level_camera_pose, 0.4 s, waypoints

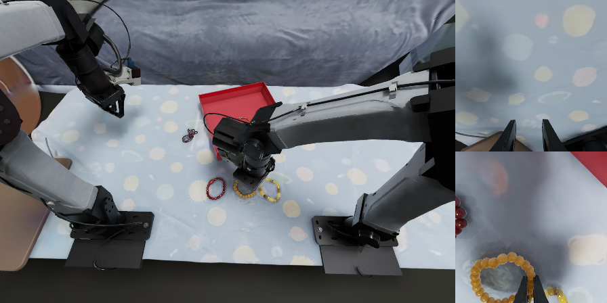R 68 532 209, 2 100 -1, 62 -1 78, 7. L -320 428 379, 0 100 -3, 81 -1 -58, 30. Camera 548, 0 87 50, 100 0 0
R517633302502600499562499578007 L420607345500600497581499442030

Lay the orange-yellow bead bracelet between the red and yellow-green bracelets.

R517633302502600500562499578025 L420607345499600498580499441030
